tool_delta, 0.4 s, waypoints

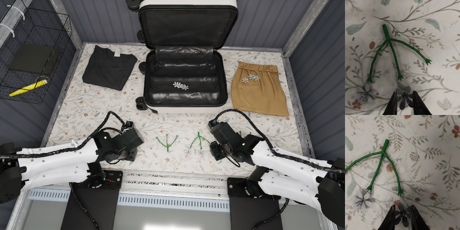R 183 832 292, -18 91 37, 89 0 45, 21. L -178 833 275, 7 94 32, 98 -1 -19, 22. Camera 862, 0 88 47, 100 0 0

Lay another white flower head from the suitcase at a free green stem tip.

R499498512500500500497 L498500511500500501497
